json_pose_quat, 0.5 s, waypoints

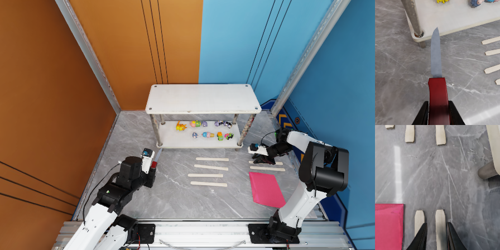R 328 -312 39, 2 53 -85, 99 -10 -3, 26. L 230 227 141, 66 -23 -71, -32 -95 0, 26. Camera -53 58 797, 64 0 -77, 0 -100 -1
{"right": {"position": [0.328, -0.312, 0.039], "rotation": [0.198, -0.716, -0.641, -0.194], "gripper": 0.026}, "left": {"position": [0.230, 0.227, 0.141], "rotation": [0.063, 0.913, -0.151, 0.374], "gripper": 0.026}}

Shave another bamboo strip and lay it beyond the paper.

{"right": {"position": [0.330, -0.313, 0.055], "rotation": [0.188, -0.714, -0.644, -0.200]}, "left": {"gripper": 0.000}}
